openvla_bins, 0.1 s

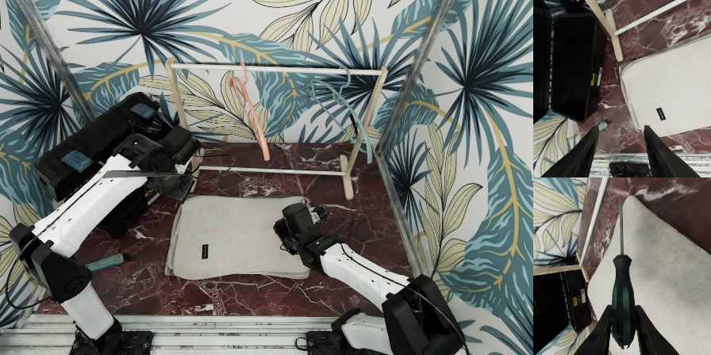R 46 151 883, -31 -8 95, 49 84 23, 27. L -253 31 790, -17 26 95, 91 41 5, 58. Camera 884, 1 -63 -77

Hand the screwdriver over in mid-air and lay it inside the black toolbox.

117 127 125 134 121 130 0 131 129 127 124 134 123 166
